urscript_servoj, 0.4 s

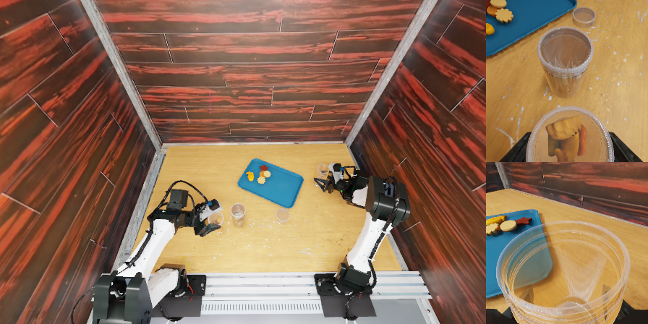R joints -22 122 53 41 -63 -23, 461 -326 64, 69 69 -22, 70 -72 -5, 65. L joints -4 62 35 -38 43 55, 215 176 117, 25 -70 -66, -94 -35 2, 66. Camera -112 56 881, 64 1 -77, -1 -100 -1
servoj([-0.3762, 2.1362, 0.9306, 0.7177, -1.1074, -0.3957]) # right
rq_move(77) # right
servoj([-0.0770, 1.0836, 0.6118, -0.6686, 0.7547, 0.9601]) # left
rq_move(72) # left

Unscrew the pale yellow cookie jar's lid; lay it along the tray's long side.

servoj([-0.3800, 2.1318, 0.9280, 0.7351, -1.1234, -0.4007]) # right
rq_move(23) # right
servoj([-0.0737, 1.0726, 0.6777, -0.7837, 0.7491, 0.9742]) # left
rq_move(184) # left
